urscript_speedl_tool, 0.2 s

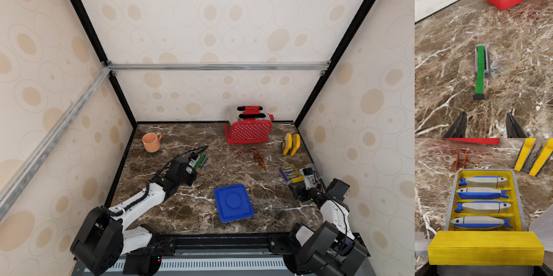R 440 790 365, -20 63 75, 96 -1 26, 76. L -76 753 425, 32 66 68, 85 12 -52, 44. Camera 879, 0 77 64, 100 0 0

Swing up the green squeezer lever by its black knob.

speedl(in_tool([-0.121, 0.099, 0.036, -0.23, -0.01, 0.01]), a=5) # right
rq_move(78) # right
speedl(in_tool([-0.012, -0.073, 0.090, 0.06, -0.26, -0.30]), a=5) # left
rq_move(133) # left
